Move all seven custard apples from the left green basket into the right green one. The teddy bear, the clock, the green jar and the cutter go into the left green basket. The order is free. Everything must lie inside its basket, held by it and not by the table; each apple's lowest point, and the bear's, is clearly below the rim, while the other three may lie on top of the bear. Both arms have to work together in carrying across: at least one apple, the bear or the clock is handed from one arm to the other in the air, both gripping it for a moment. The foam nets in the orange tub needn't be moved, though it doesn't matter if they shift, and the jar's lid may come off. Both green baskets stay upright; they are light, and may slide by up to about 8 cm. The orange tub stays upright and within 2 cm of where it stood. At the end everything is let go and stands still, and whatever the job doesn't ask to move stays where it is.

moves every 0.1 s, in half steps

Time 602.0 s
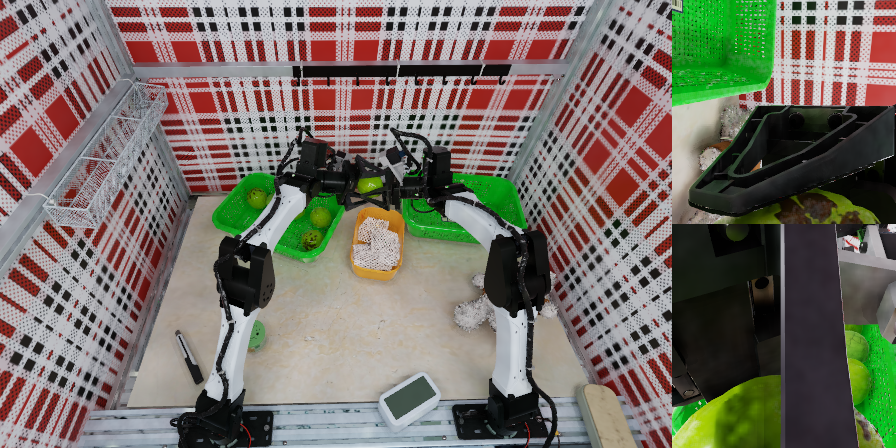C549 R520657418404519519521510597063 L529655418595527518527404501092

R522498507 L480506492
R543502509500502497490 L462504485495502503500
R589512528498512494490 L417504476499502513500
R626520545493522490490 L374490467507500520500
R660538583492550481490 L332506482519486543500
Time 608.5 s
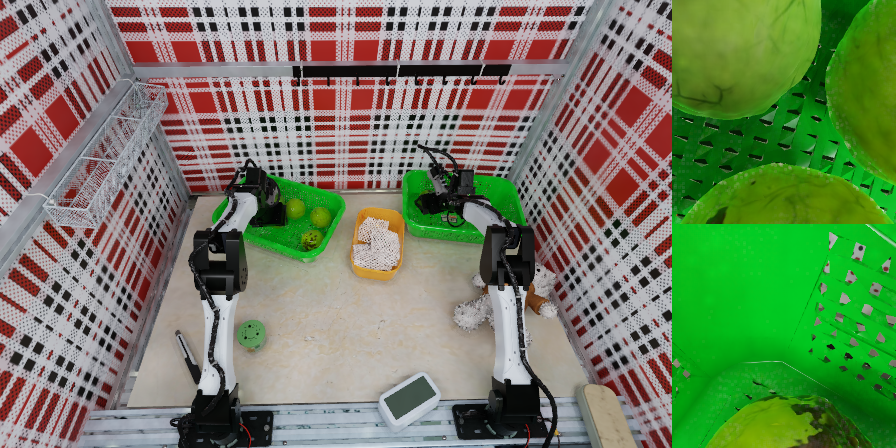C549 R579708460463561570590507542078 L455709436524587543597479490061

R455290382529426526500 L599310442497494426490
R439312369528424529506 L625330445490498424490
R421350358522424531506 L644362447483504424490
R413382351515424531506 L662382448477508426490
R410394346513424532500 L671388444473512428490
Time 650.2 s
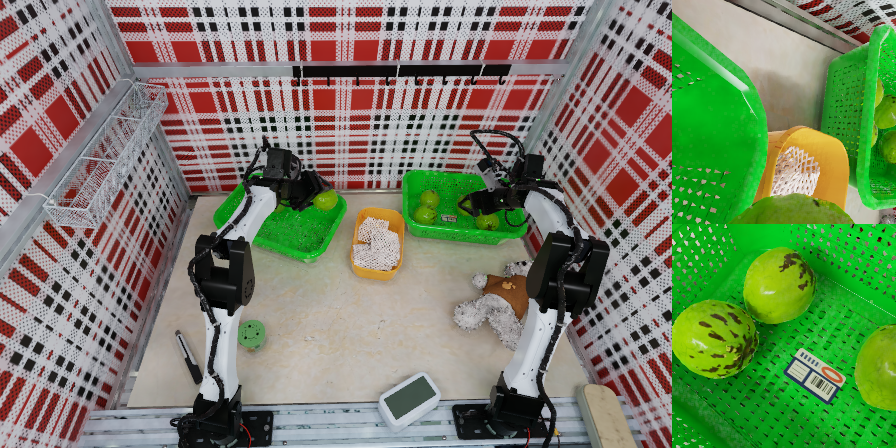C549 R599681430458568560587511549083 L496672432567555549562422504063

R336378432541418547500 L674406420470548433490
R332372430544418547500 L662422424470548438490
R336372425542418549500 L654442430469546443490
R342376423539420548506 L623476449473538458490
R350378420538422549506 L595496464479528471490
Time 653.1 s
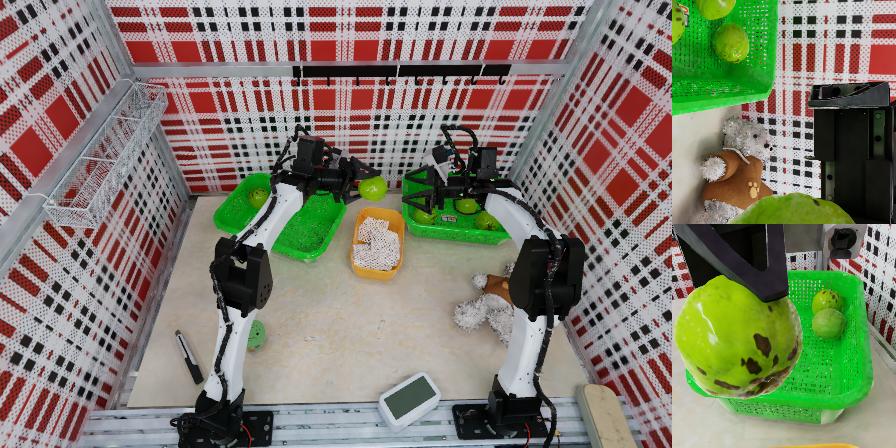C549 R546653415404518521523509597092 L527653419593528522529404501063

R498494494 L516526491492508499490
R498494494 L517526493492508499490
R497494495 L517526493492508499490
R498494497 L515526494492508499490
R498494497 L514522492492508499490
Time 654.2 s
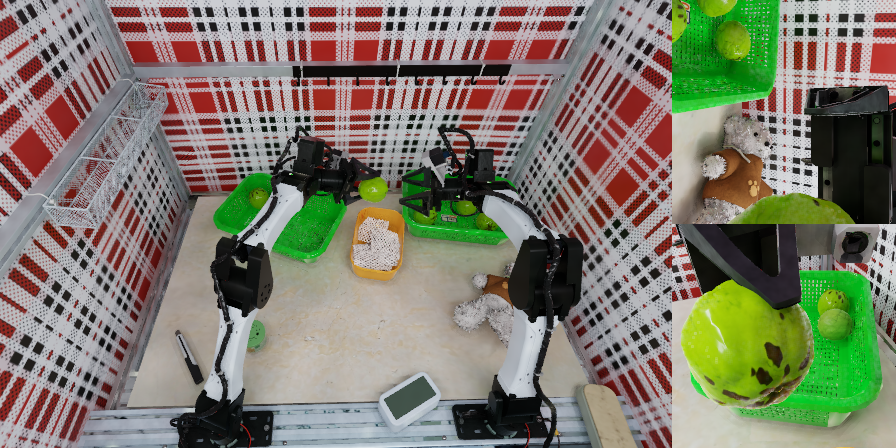C549 R543654414404518519521511597092 L527654419593529522529404502063

R408486492506510501500 L514518492494506499490
R398490499504508499500 L514518492494506499490
R402490514504508499500 L514518492494506499490
R429492524504508499500 L513518494494506499490
R445496527503506500500 L511518495494504499490
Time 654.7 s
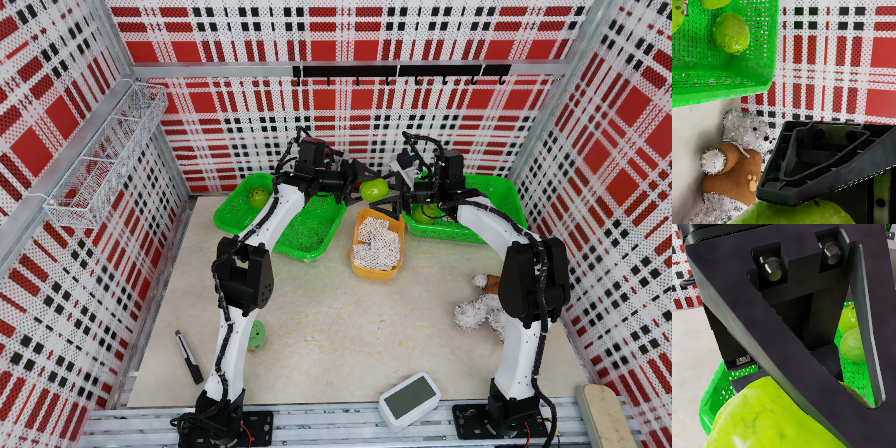C549 R524654411403519518520510597092 L528654418594528519528404502063

R466502524 L506514498
R482504523 L503508500
R493504522503506500460 L501506502
R498502521503506500460 L501506502
R495502513501502502460 L500506507
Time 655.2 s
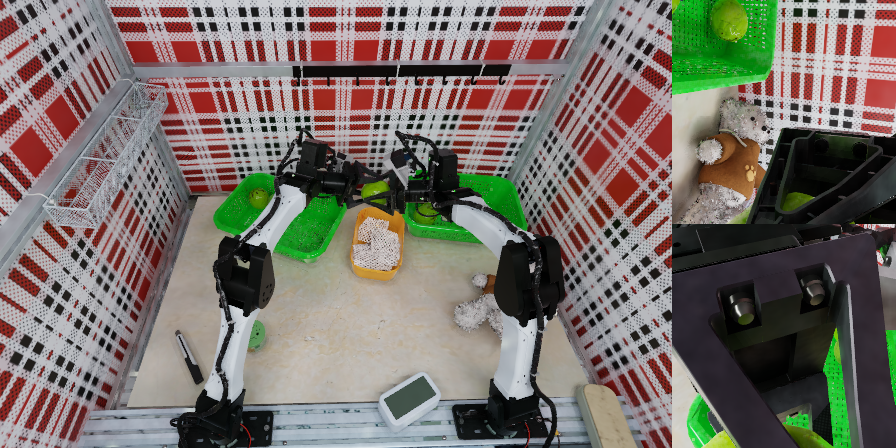C549 R522654413404519520522509597066 L529655417595528516528404503063

R491502509500500500460 L496508512
R491502509500500500460 L498508511
R491502509500500500460 L498508511
R491502509 L498508511
R491502509 L498508511
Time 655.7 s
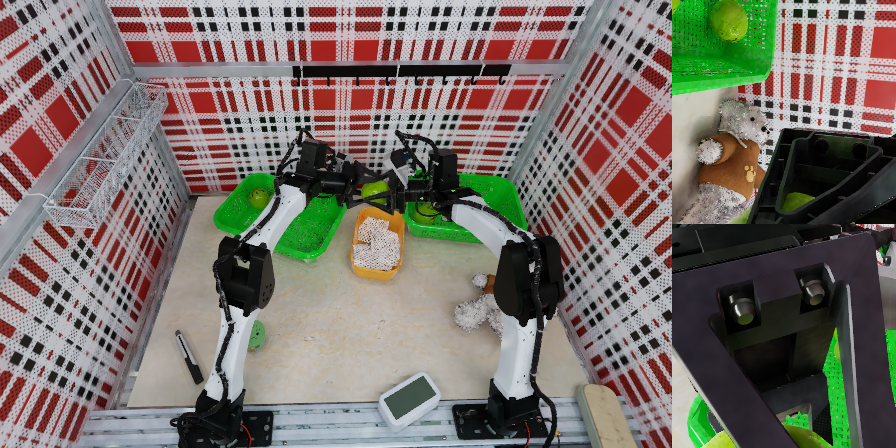C549 R521654413404519520522509597066 L529655417595528516528404504063

R491502509 L497508510501496502532
R493502507 L499508508501498502532
R495502506 L500506507501498502527
R502502506 L500506507
R507502510 L499502506
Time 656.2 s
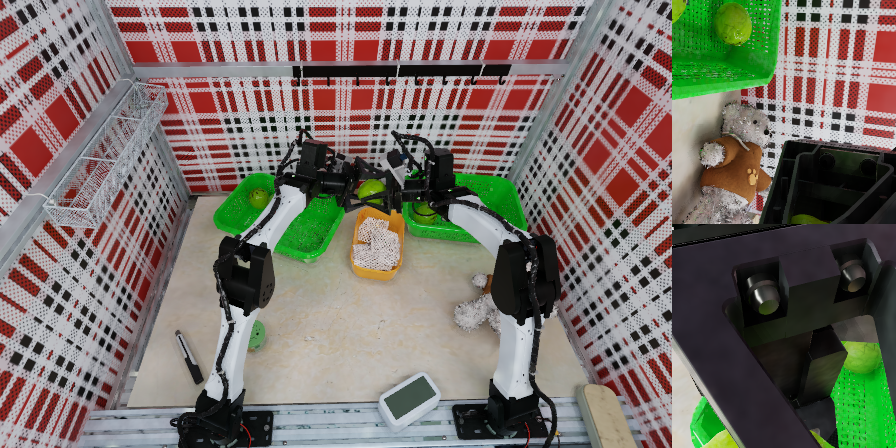C549 R519654413403519518520509598066 L529656418594528517528404504093

R508502511 L499500506
R531510512 L480492500
R554516513496504498490 L461488493504500502500
R599532522484518492490 L412486497507486510500
R642546531472532485490 L367480499509474516500
R659558537463552475490 L334482518515450528500
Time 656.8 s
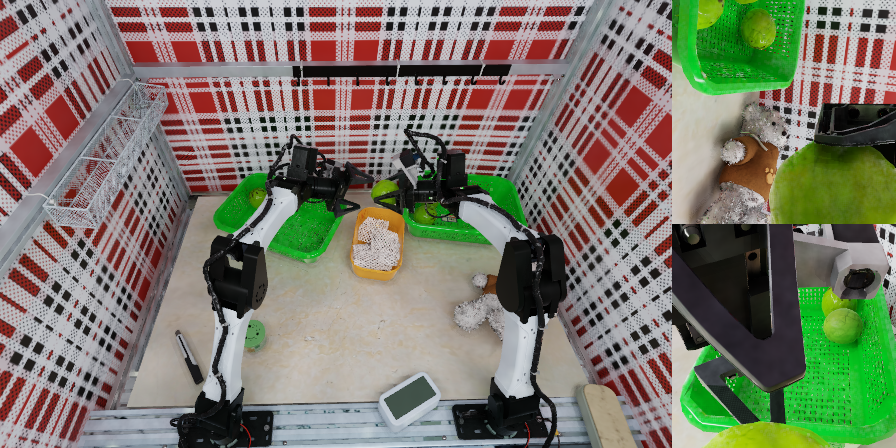C549 R532659417406524525529516594066 L518660418591534522533406508093

R662560537460568467490 L327490540522430538500
R644556520456570463490 L341512539524424544500
R635548510456570463490 L353530538521422547500
R635544507456570463490 L356538539519424548500
R642546509455572461490 L350534541519422548500
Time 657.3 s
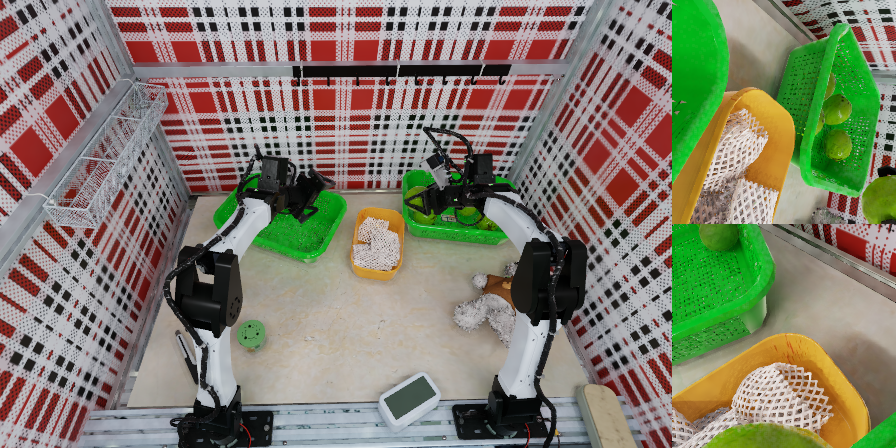C549 R557671423429552547567528569066 L492669423562552558551416521093

R651540513458574459490 L338526542522420548500
R651532513460574457490 L335520537522418548500
R650538511459574456490 L337514533522418548500
R651554508454574456490 L337512530522418548500
R651568508453574455490 L338514527521420547500
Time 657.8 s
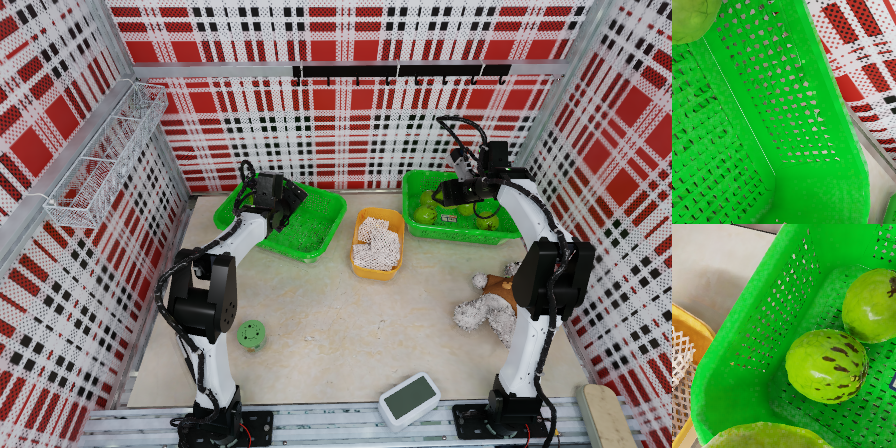C549 R580674428467576556594518530066 L468681428515560579560431540093

R653572504451574456490 L341516525520422545500
R634572515462562463490 L360538538514436537500
R615572526472550471490 L380570551508448529500
R582576515480534480490 L408580551500464520500
R555578505486522488490 L432560549499476513500
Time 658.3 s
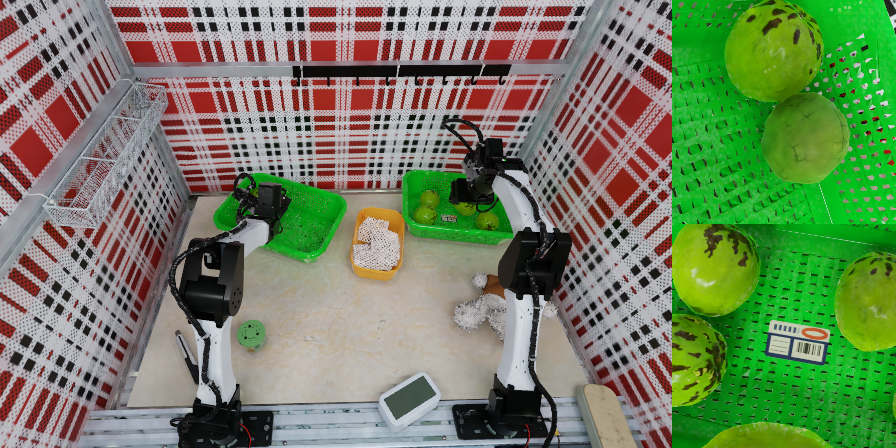C549 R597687435496588547600504500066 L449696436481558579558442557093

R537552493491514491490 L456506534506486508500
R529528496498510494490 L470472524511490505500
R527512500501508494490 L474466511511492505500
R524508500501508494490 L475474506506492505500
R525506497499508496490 L473480504506492505500
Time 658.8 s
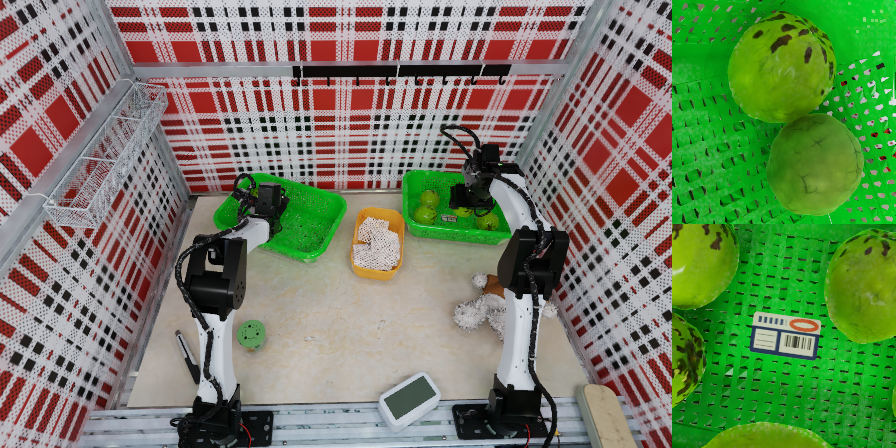C549 R598691435499589545600502498066 L448697439479556580557441557093

R524508495499508496490 L475482503503492505500
R524508495498506497490 L475482503503492505500
R523508494498506497490 L474482501503492505500
R523508494498506497490 L474482501503492505500
R523508494498506497490 L474482501503492505500
R523508494498506497490 L474484501503492505500
R523508494498506497490 L474484501503492505500
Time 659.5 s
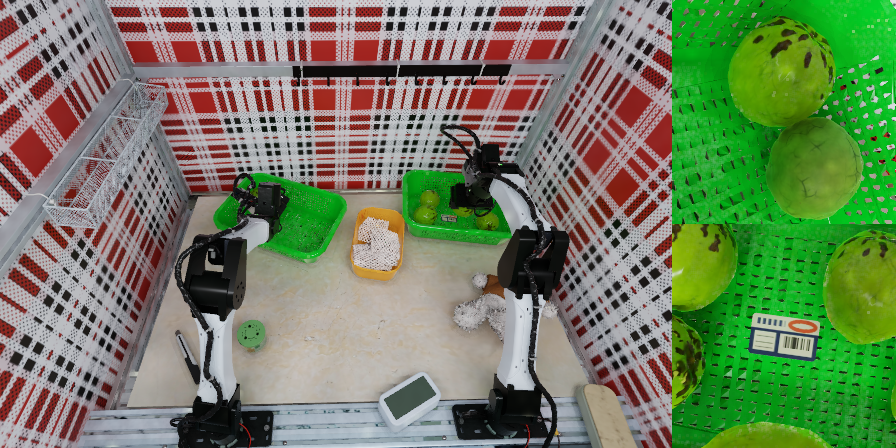C549 R598691435499589546600502498066 L447697439478556580557441557093

R523508494498506497490 L478484501503494505500
R521508495498506497490 L482484503502496503500
R517506496498504497490 L484484502502496503500
R509502499 L484484502502496503500
L484486502502496503500
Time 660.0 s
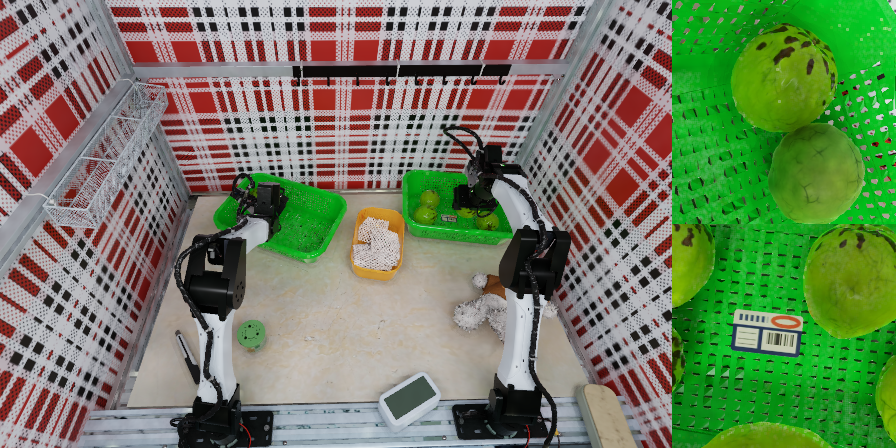C549 R601692435501589545600501495066 L447696439478556580557441557093

L484486502502496503500
L484486502502496503500
L484486502502496503500
L484486502502496503500
L486486500
L491488501
L497490500
L500490500
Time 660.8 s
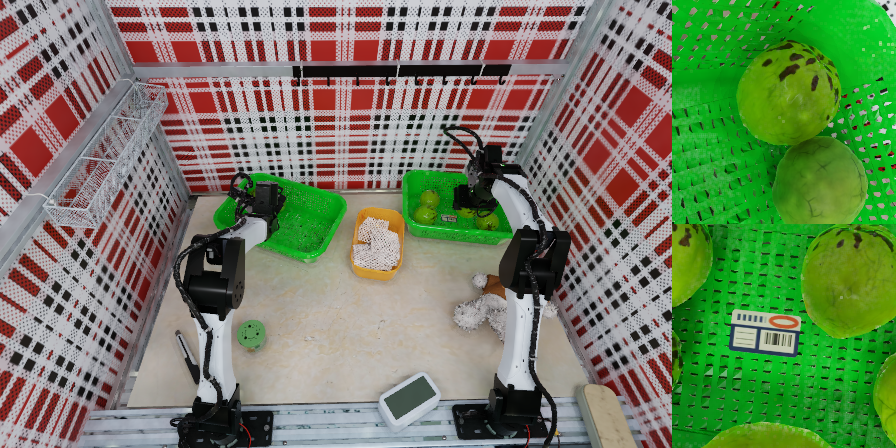C549 R601692435501589545600501495066 L445696440476555580556441558093

L500492500
L500492500
R501508509504500499490 L495510511494498499500
R501518519507500500490 L490528524488498494500
R501546529507500500490 L475556565481496491500
R501566536509500499490 L463596590475494489500
R500584534504500499490 L462620598475496489500
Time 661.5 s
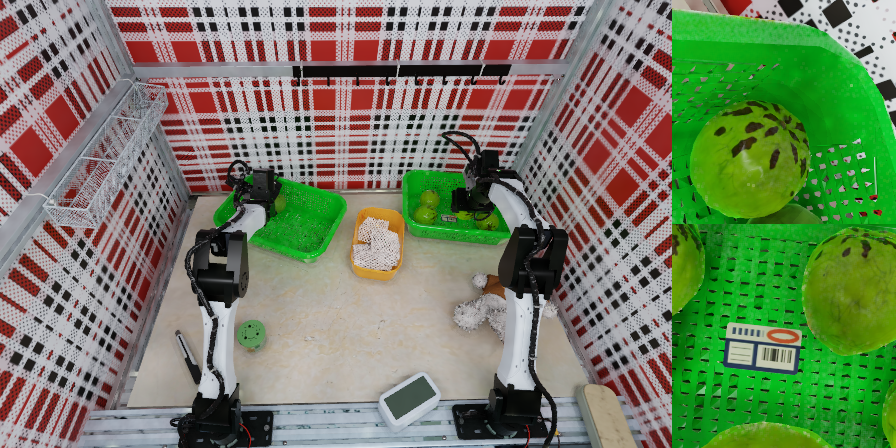C549 R601699437502589546600501495066 L439696455474555579553440560093

R500592527 L468628586479498491500
R500574520500500500490 L482602562484502492500
R499554513500500500490 L493572549493502493500
R499526513 L503542522494504495500
R499512508 L507528507494504495500
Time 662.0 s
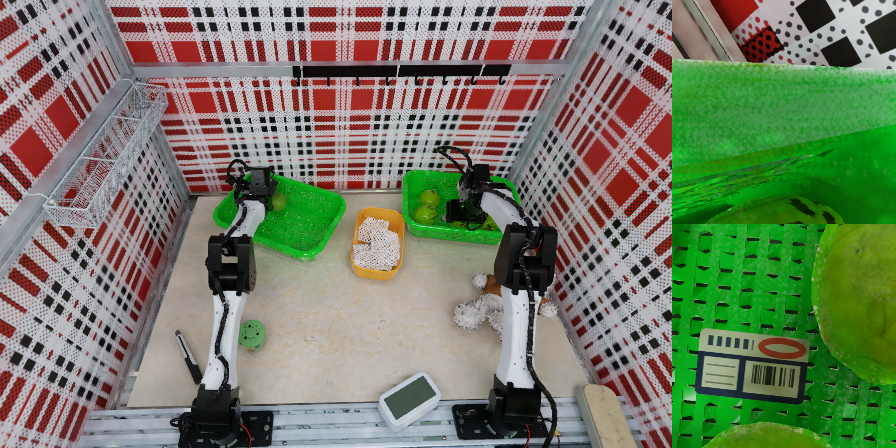C549 R601711439502590544600501495066 L434708468473557578551440562093

R499506506503500500516 L508530494492504496460
R498508504500500500516 L508532494492502496460
R498506504500500500515 L507532493492502496460
R500506503 L508532494492502496460
R500506503 L508532494492502496460
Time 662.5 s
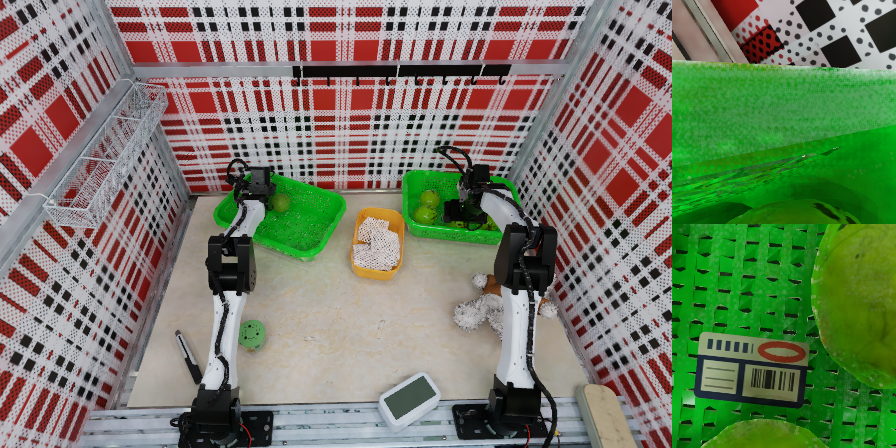C549 R601711439502590544600500495080 L434708468473558577551440562067

R500506503 L507532495492502496460
R498488494498500501500 L510512486494502495490
R497472485496498501500 L513492476494504495490
R475426476505476514500 L538452453494520485490
R455378471515454528500 L562404436494538475490
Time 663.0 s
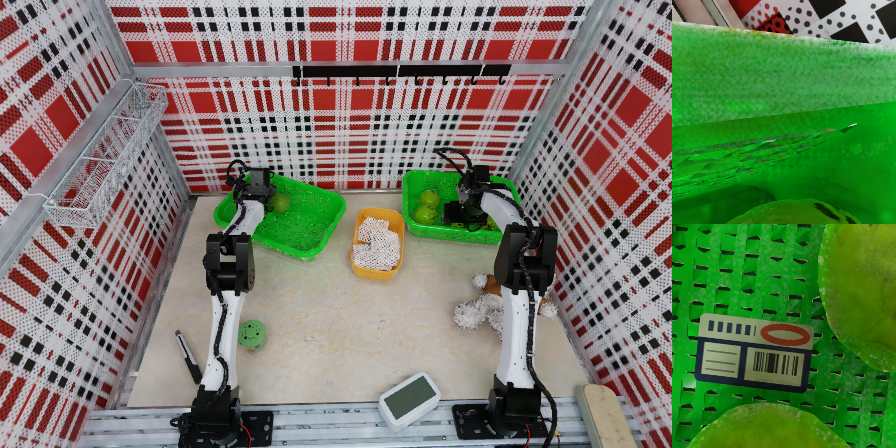C549 R600711437498591542600503499080 L436708464477561576551441563067

R436340472534438537500 L577364418496552466490
R426318469546430541500 L581334413501560460490
R410330463551428540500 L580328406503562459490
R397352463553426541500 L581342400500564458490
R390374456551426540505 L604370401497566458490
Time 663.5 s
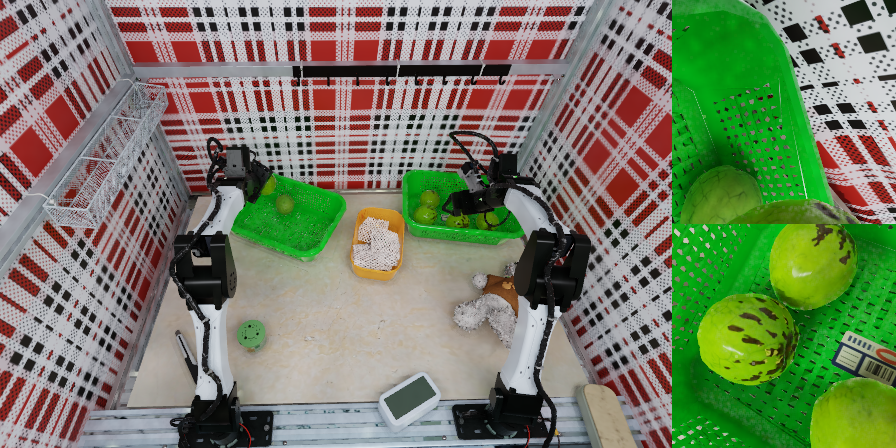C549 R589687430462576553591521536081 L446675450514559580554428544067

R388380452551426540505 L626394401497570458490
R388372450553426541505 L656428406493570459490
R388364447556426541500 L674450410492568461490
R391360443556426541500 L691466416492568461490
R392362437556428541500 L704472418493568463490
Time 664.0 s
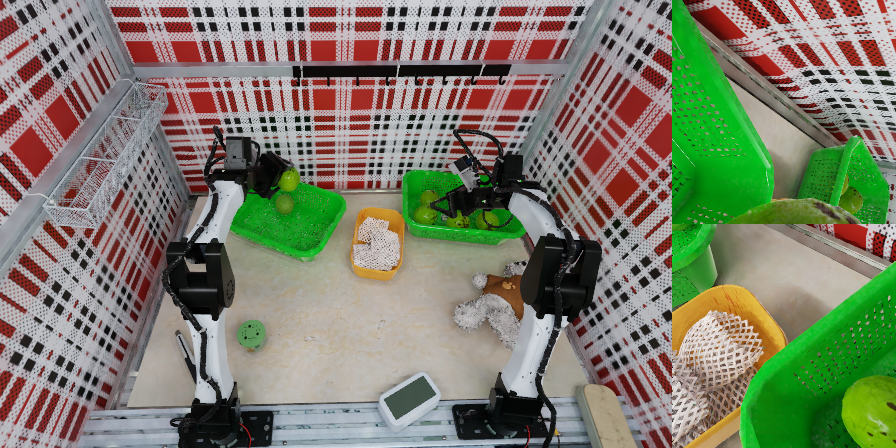C549 R573672424428551547565526572087 L470662438552552568550417525067

R388366435555428542500 L702470418493566463490
R387366431552428542500 L693466419495564462490
R388376442553434536506 L686466424495562462490
R390384456555442529506 L684468428494562460490
R403418471541458523500 L680474436493562463490
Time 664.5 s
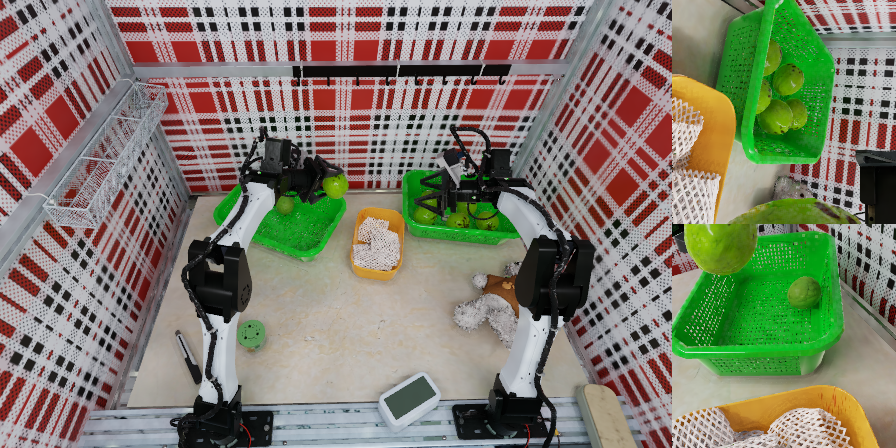C549 R554657417407525528532514594092 L505656426581540542540409509067

R416454479520472515500 L675484439493560466490
R450474484510484510500 L640496452491548474490
R472484488503490508500 L607500461493536480490
R489490491500494507500 L561498471494524487490
R492492489499494506500 L532496480496516491490
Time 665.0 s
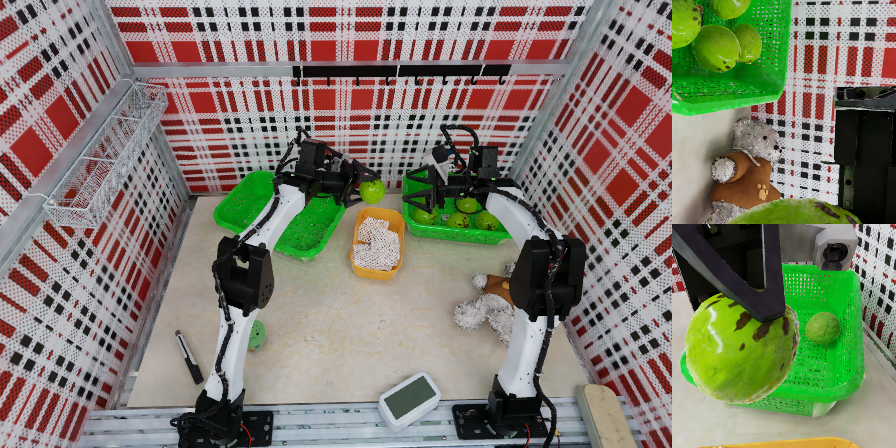C549 R546653416405520523525508596092 L527656420592531522531405503067

R492494486499494506500 L517496486497512492490
R492492486499492506500 L514500485495510493490
R492490486499492506500 L512502486495510493490
R492488486499492506500 L512502486494508495490
R492488486499492506500 L512504486494508495490
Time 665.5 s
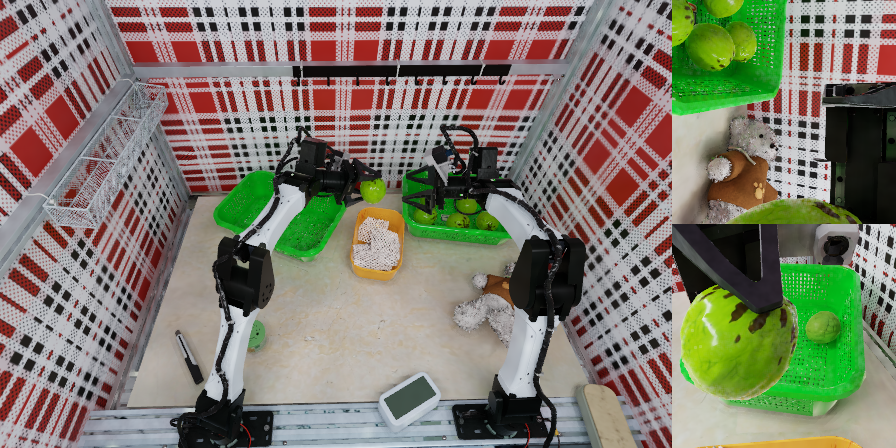C549 R546654416405520523525508596092 L528655420593530522530405502067

R492488486499492506500 L512504486494508495490
R492488486499492506500 L512504486495508496490
R492488486499492506500 L512506486495510496490
R494490487500494503500 L512506486495510496490
R493492490 L512506486495510496490
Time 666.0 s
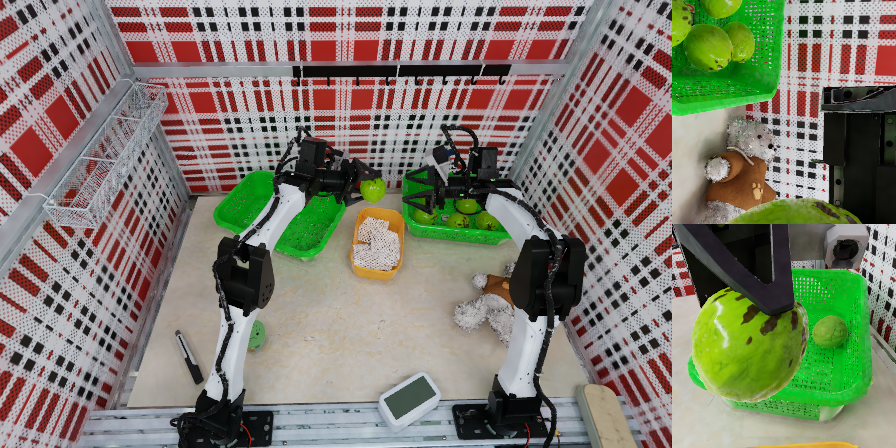C549 R546653415404519521523509597092 L528654420593530522530405502067

R495494493 L512508486495510496490
R497494495 L512510486495510496490
R495494496 L511510487495508496490
R495492496 L509510489495506496490
R495492496 L509508489495506496490
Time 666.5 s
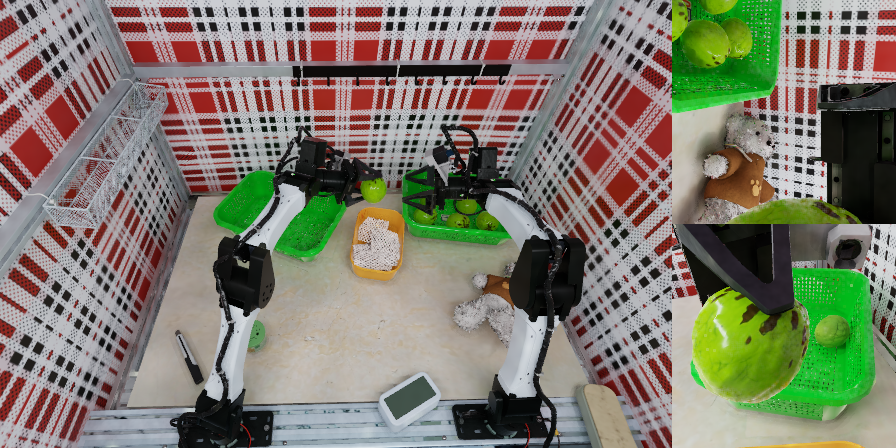C549 R546653415404519521523510597092 L528654419593529521529404502067

R495492496 L509510489495506496490
R495492496 L509510489493506497490
R495492496 L509512489493506497490
R496492498 L509512489494506499490
R496492498 L509512489494506499490
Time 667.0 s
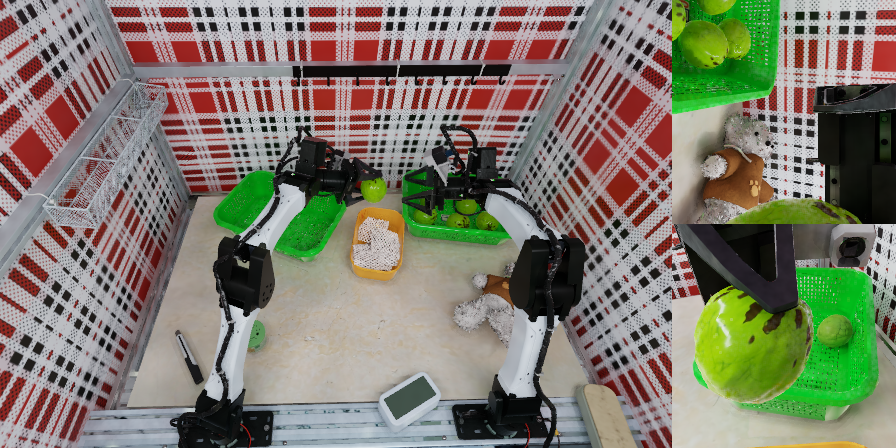C549 R546654415404519520522510597092 L528654419594529521529404501067

R499492498 L509510489494506499490
R500494500 L509512489494506499490
R500494500 L507512490494506499490
R487490502506502501500 L507512490494506499490
R472486505506506501500 L507510490494506499490
R437490501506508501500 L509510489494506499490
R408498495503508500500 L509510489494506499490
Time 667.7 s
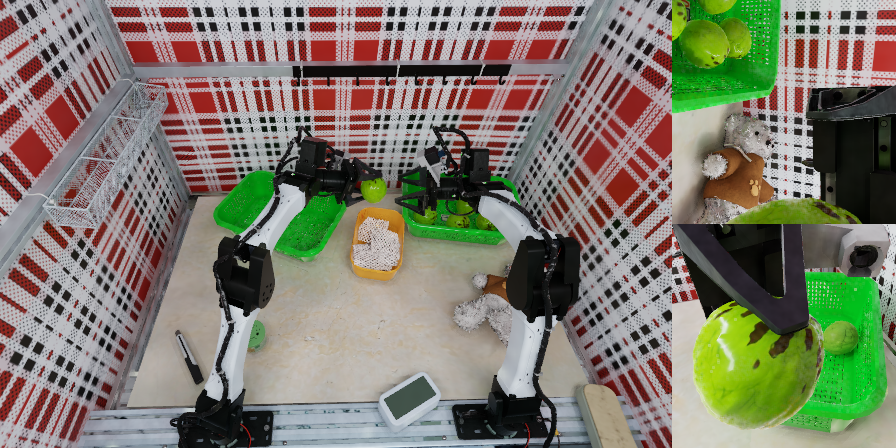C549 R539655414404518519521511597092 L528654419594529521529404502067

R398496499504508499500 L507510490494506499490
R404490510507508500500 L507510490496506498490
R432488519507508500500 L507510490496506498490
R454496525506508501500 L509510489496506498490
R471498521506504501500 L509510491496506498490
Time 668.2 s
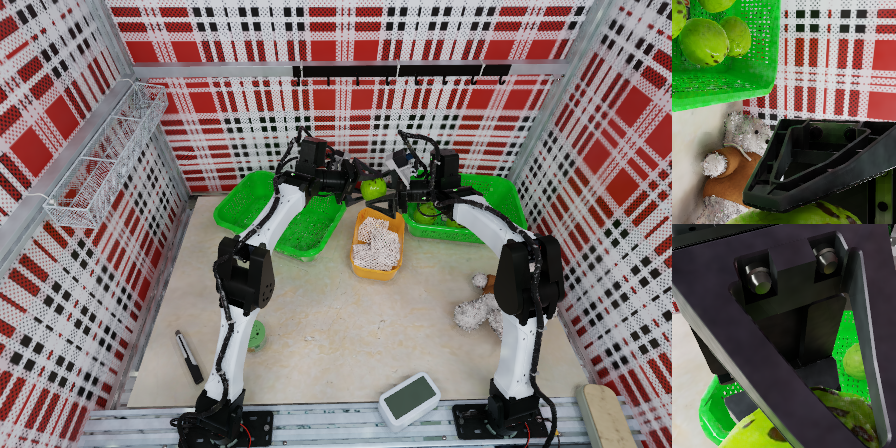C549 R522655413403519518520510597092 L528654419594529520529404502067

R483502517504504499500 L509510491496506498490
R496502515503506500460 L509510491496504498490
R499500516503506500460 L509510491496504498490
R497500507503502500460 L507510495
R493500500501500502460 L506512501
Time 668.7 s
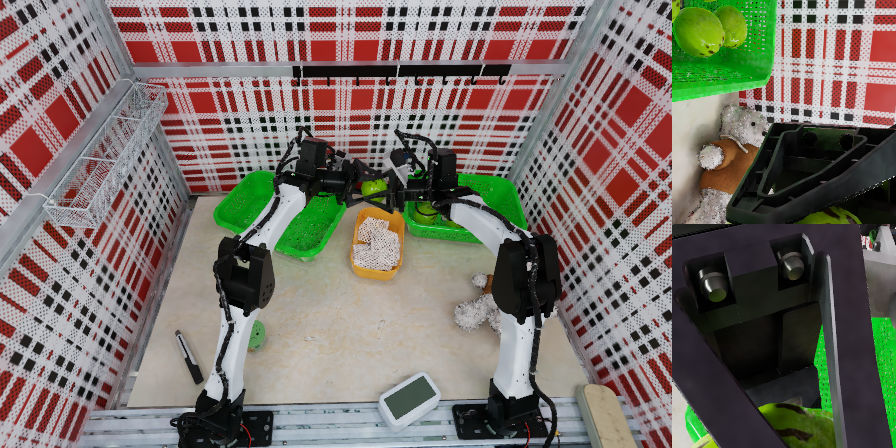C549 R522655415404519520523509597065 L529654418594528518528404502067

R494500502501500502460 L506512501
R494500502501500502460 L506512501
R493500500 L506512501
R493500500 L506512501
R493500500 L504512502497500500527
R493500500 L501512502498500501527
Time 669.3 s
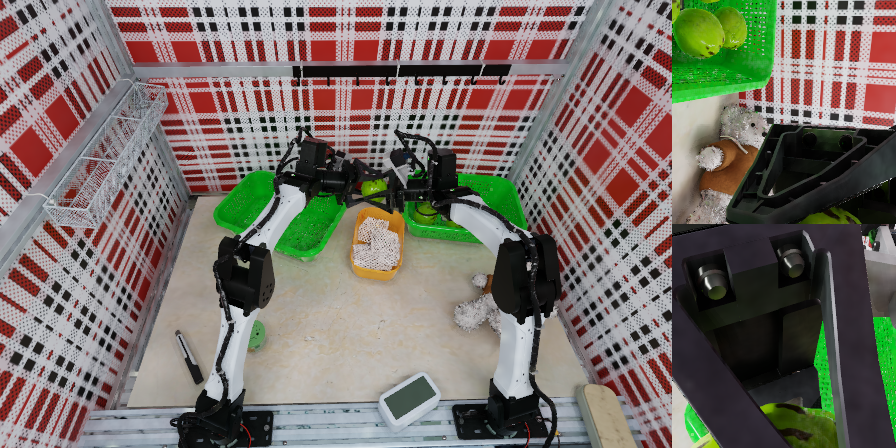C549 R521655415404519520522510597065 L529654418594528518528404502081

R493498500 L501510502498500501524
R497500502 L502510499
R503502505 L500510497
R505504507 L502510496
R529508509499502498490 L480506490
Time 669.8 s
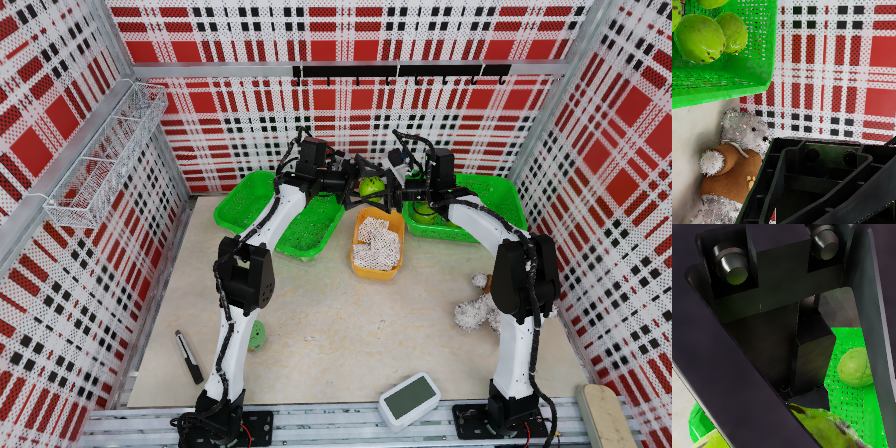C549 R520655414404518519521509597065 L529655419594528519528404502093

R551514510496502498490 L460502482495504503500
R599520525492514496490 L413494481516504513500
R645520544490528497490 L365468483539502521500
R686528571480558492490 L325490502555490539500
R693536578469578488490 L322514512564482552500
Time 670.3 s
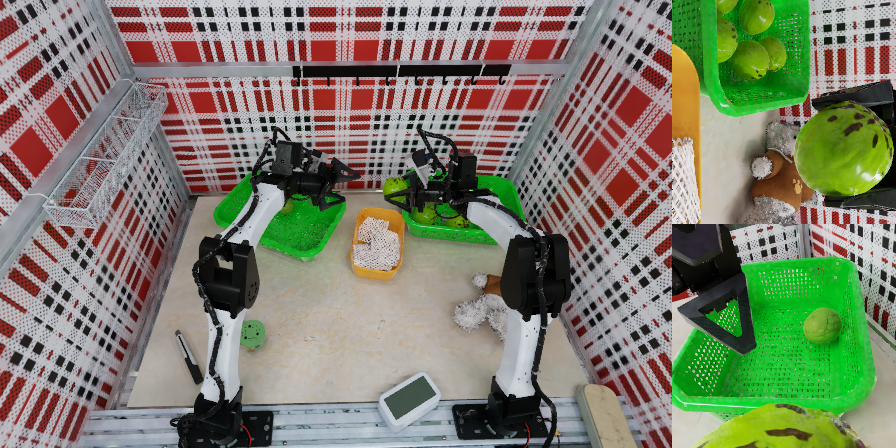C549 R541661421408522532536519591065 L508658421589536529540409490093

R671536560461582486490 L348534510569484562500
R656532551459582487490 L365544510568488567500
R658532549459582487490 L367542514565492571500
R666536551460586489490 L358538518565494574500
R680538553460590489490 L346530521561496579500
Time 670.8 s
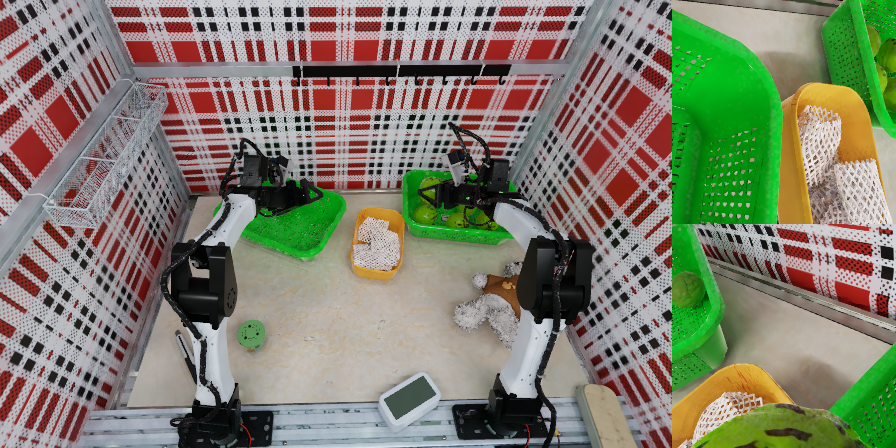C549 R568670431433541562574535558065 L480673424566555551573439470093

R682532552466592490490 L347526523556498583500
R680528553469592490490 L354520526553500585500
R682528555471592491490 L357520523549500586500
R683540554471594494490 L381530533539498573500
R686558547468596493490 L403538542532496558500
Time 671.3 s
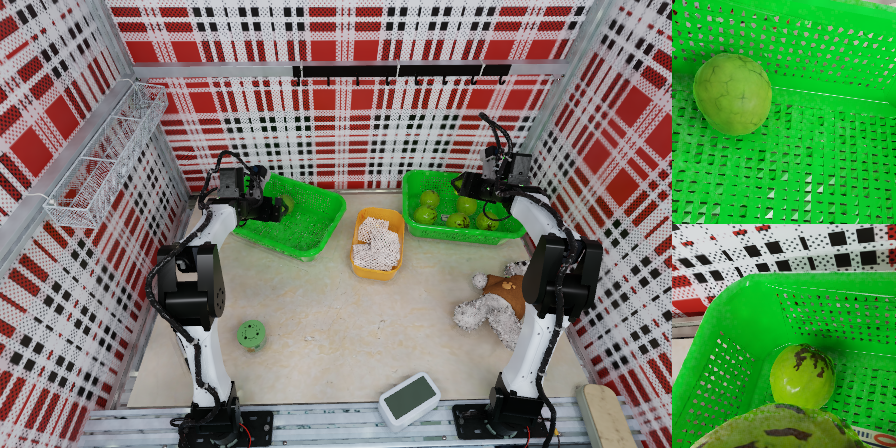C549 R598675442472555578592538507065 L454684429536564568592487464093

R684564541467594494490 L451538545520500535500
R683560536468594493490 L487552544507504520500
R664556548478580493490 L501550526499504508500
R648556552485566493490 L503522515499504506500
R607566539491544494490 L504488509505504504500
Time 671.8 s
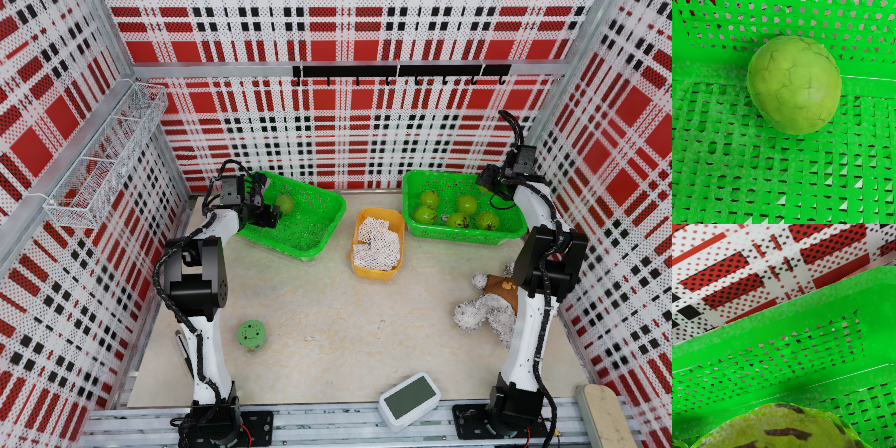C549 R623685455506565576586535463065 L449695434528566570594498465093

R572574522491530494490 L504474509507504503500
R547554501492518496490 L506476508506504501500
R537522501498514494490 L506476505506504501500
R536498499500512493490 L506476505506504501500
R533494501501510492490 L506478505506504501500
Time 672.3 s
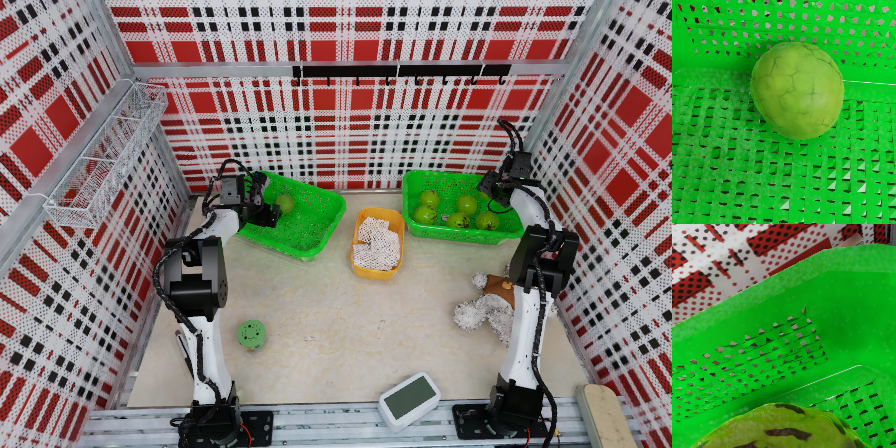C549 R627693456511569572583534455065 L449694435528565571594499465093

R534494500503510493490 L506478505503504500500
R533496498503510493490 L508480504
R532496500501510494490 L507480503
R532498500500508493490 L507482503
R532496500500508493490 L507484503
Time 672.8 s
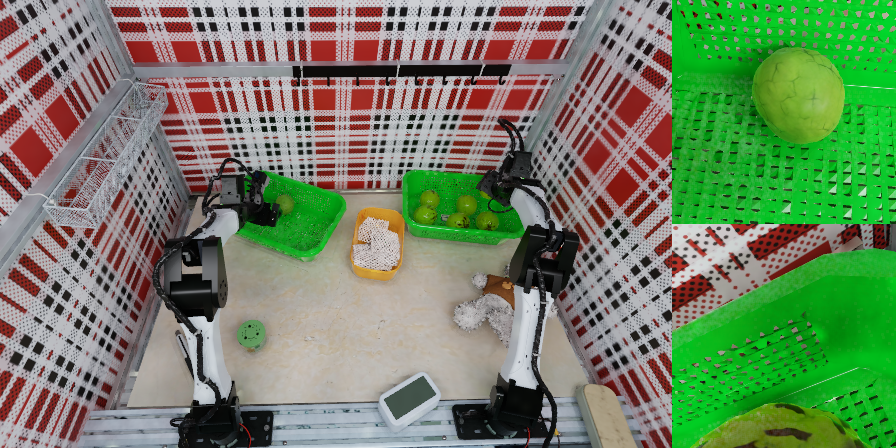C549 R627693456511568572583534455065 L449693435527565571594499465093

R532498500500508493490 L507484503
R530502498500508493490 L507484500
R532504497500508493490 L507486500
R532504497500508493490 L507486500
R532506497500508493490 L507486500
R530504498500508493490 L507486500
R529506496498508494490 L507486500
R529506496500508493490 L507488500
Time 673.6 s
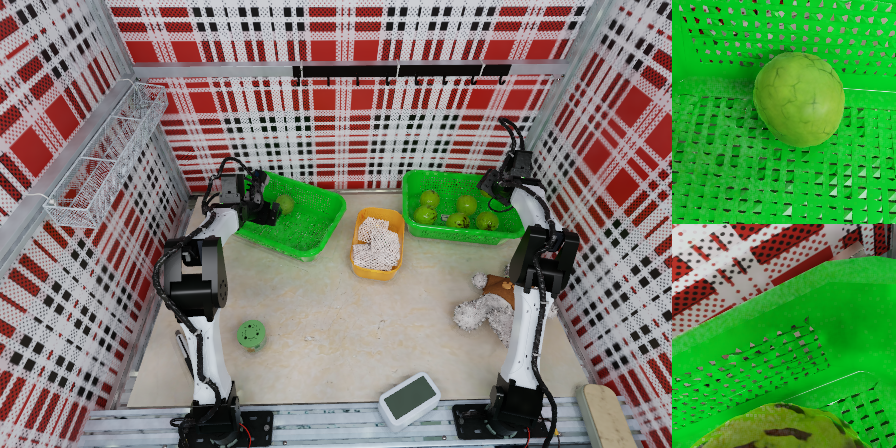C549 R627692456511568573583534455065 L449692436527564571594499465093

R530506498500508493490 L507490500
R530506498500508493490 L506494498
R532506497498508494490 L506498498
R532506497498508494490 L508498497
R530504498500508493490 L506498498
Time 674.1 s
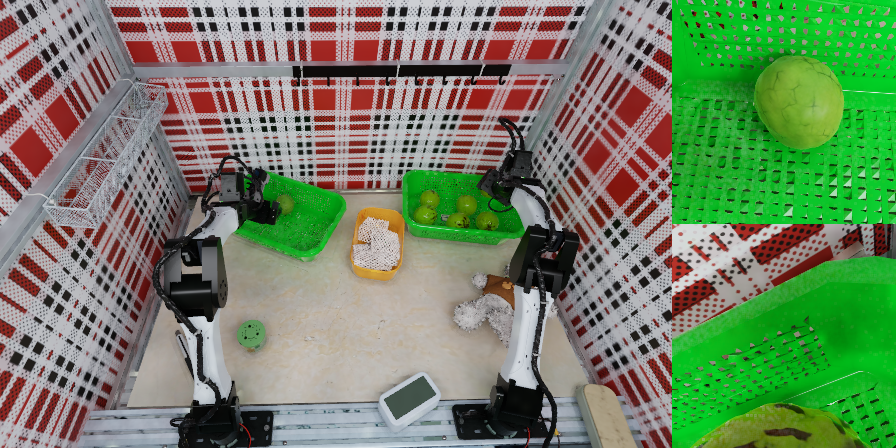C549 R627692456511568573583534455065 L449692436528565571593500464093

R529504496500508493490 L506498498
R529506496500508493490 L506498498
R530506498500508493490 L506498498
R535514504500508493490 L513510515502500499500
R540524511503508493490 L519522530
R543552523503508493490 L536556565
R546576534503508493490 L549592590
R550584536500508493490 L550612597496496498500
R550580533500508493490 L546614592494496499500
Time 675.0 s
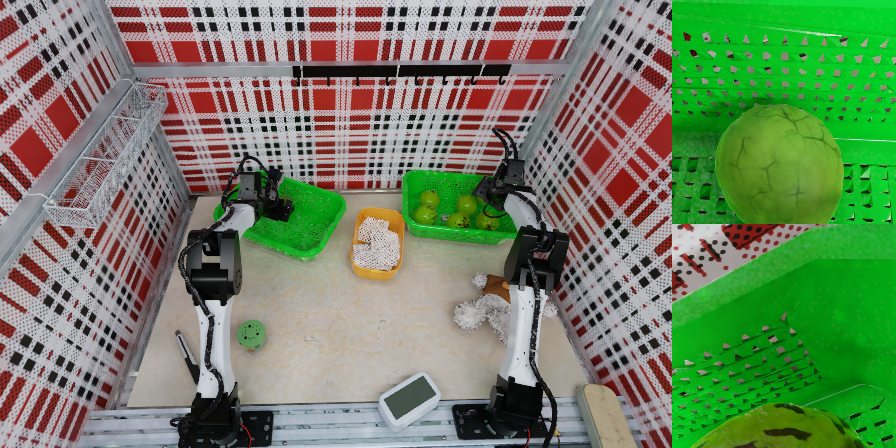C549 R628706461511569571583534455065 L458704450529565570592500461093

R550556526503508493490 L531578574
R547532521504508492490 L519548560502496499500
R542508514506508491490 L505524531
R539496509506506491490 L500514514
R537494503504506492516 L497518500496496498460
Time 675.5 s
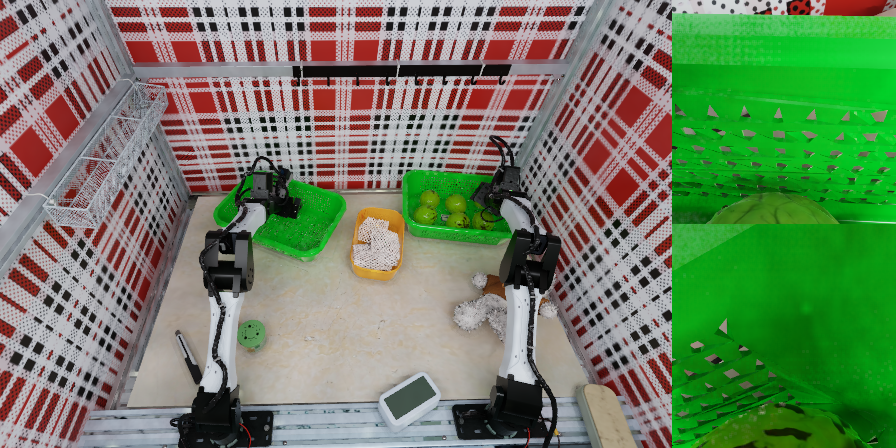C549 R630713463512569571582533454065 L461710459529563572592502461084

R537494503504506492516 L499520498495496496460
R536494502504506492515 L499520498495496496460
R536496502504506492500 L499520498495496496460
R536496502503506493500 L499520498496496498460
R536498499501506492500 L499520498496496498460
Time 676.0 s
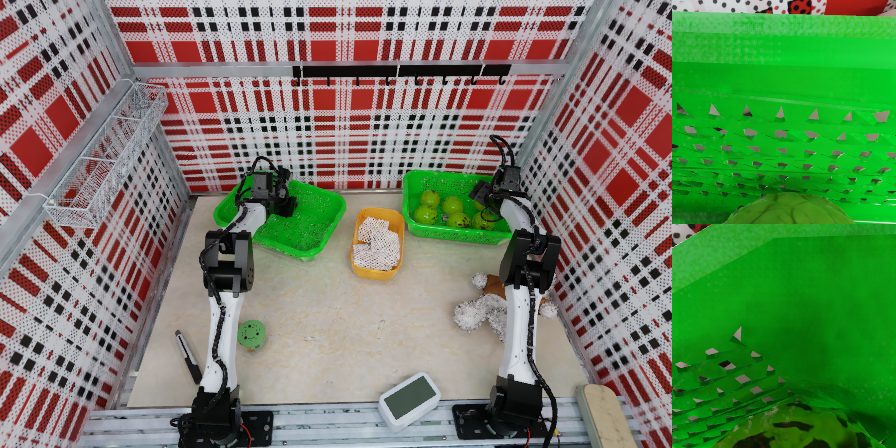C549 R630712464512568572582534454080 L461710459529563572592501462061

R530480491501506492500 L495504486493498497490
R526464481500506493500 L493488476493498497490
R495424459503478493500 L502446447485500476490
R468376442507452493500 L512404417476500453490
R442328436524432493500 L543372398465500434490
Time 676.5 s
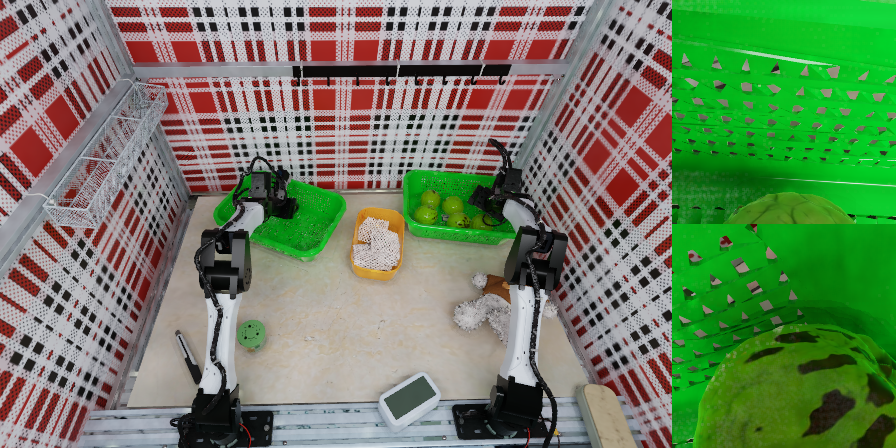C549 R626710457502572569587533463080 L463707452536566566592488462061

R429300445541422493500 L560348398461498425490
R411324441549420492500 L591356408457500425490
R396360437548420495500 L618382406448504427490
R384396430545422497500 L638402414443506430490
R382408427545422497500 L658404415444510432490
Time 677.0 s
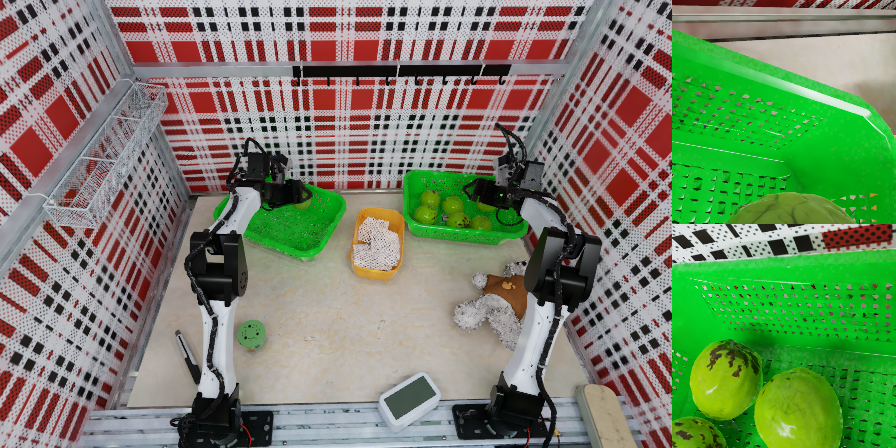C549 R607685444465555576591540513080 L480684439561560551578444472061

R381406425546422499506 L662396417445512433490
R371396422549422500506 L655392421445510433490
R368390422550420501505 L647390430448510434490
R369394416551422503500 L643394435448510434490
R374402413548422502500 L638404436450512437490
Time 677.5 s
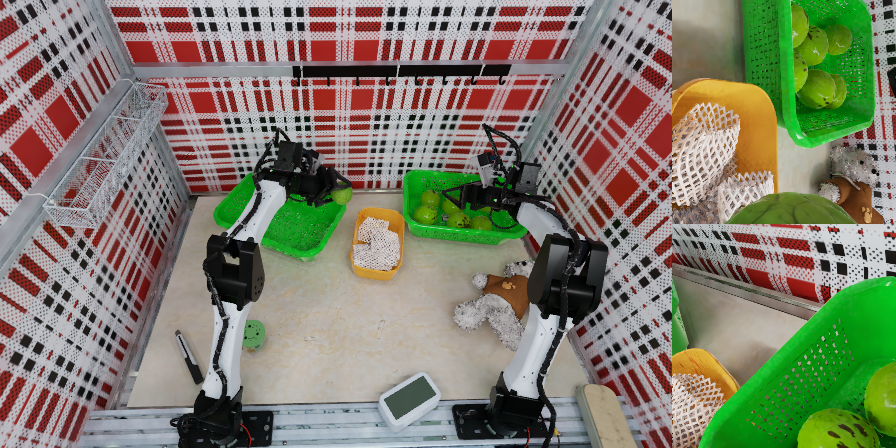C549 R582670431430535562571534562087 L511666427584545530550414490061

R377414406545424505500 L635406438455512441490
R379416407542424504505 L606426449469512456490
R381414405541426505505 L575446457479510471490
R383412426540436504500 L535462473489506481490
R385416442537444503500 L511472485495504489490
